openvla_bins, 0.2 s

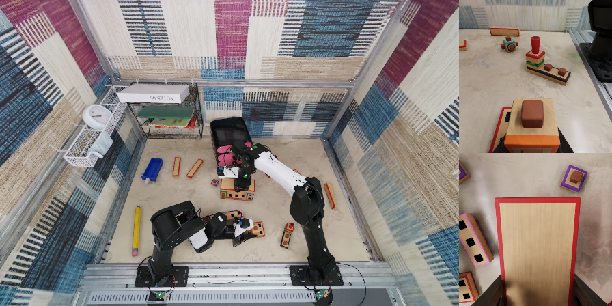R 38 146 911, -26 61 74, 7 -76 65, 63. L 102 337 840, 96 9 28, 11 77 -63, 31. Camera 911, 1 -63 -78

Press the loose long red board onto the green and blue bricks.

128 130 131 128 128 128 63 128 128 128 128 128 128 0
